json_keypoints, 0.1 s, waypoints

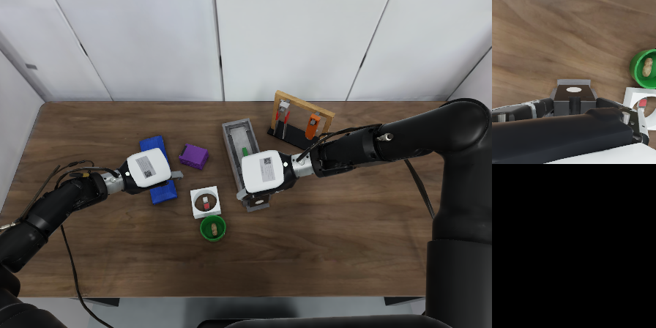R 377 -8 98, -8 -2 -100, -23 97 0, 49, tips -49 123 171, -45 189 168, -39 123 101, -55 122 97, -76 121 92. L 442 252 41, 16 5 -99, 28 -96 0, 85, tips 33 102 180, 32 208 174, 27 120 107, 46 120 106, 66 124 106. Camera 71 40 828, 47 -2 -88, -4 -100 0
{"right": {"points": [387.1, -5.7, 217.1, 385.3, -42.0, 97.6, 369.1, 25.5, 97.5], "thumb": [-48.8, 123.0, 171.3], "index": [-44.6, 188.7, 167.8], "middle": [-39.4, 122.8, 100.8], "ring": [-55.3, 121.6, 96.6], "little": [-75.9, 121.5, 91.7]}, "left": {"points": [423.0, 246.2, 159.6, 457.2, 201.6, 41.2, 427.8, 302.9, 41.5], "thumb": [33.4, 102.5, 180.3], "index": [31.7, 208.3, 174.1], "middle": [27.4, 120.1, 107.1], "ring": [46.3, 119.8, 106.4], "little": [66.4, 123.6, 105.6]}}

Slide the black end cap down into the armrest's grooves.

{"right": {"points": [392.7, -4.4, 208.8, 381.1, -16.7, 89.6, 376.6, 2.7, 89.7], "thumb": [-48.9, 122.5, 171.4], "index": [-44.5, 188.1, 167.7], "little": [-75.9, 121.5, 91.6]}, "left": {"points": [422.0, 244.6, 159.9, 458.5, 198.0, 41.6, 426.5, 305.0, 42.2], "thumb": [33.3, 103.6, 180.4], "index": [31.6, 207.5, 174.2], "middle": [27.4, 120.1, 106.9]}}
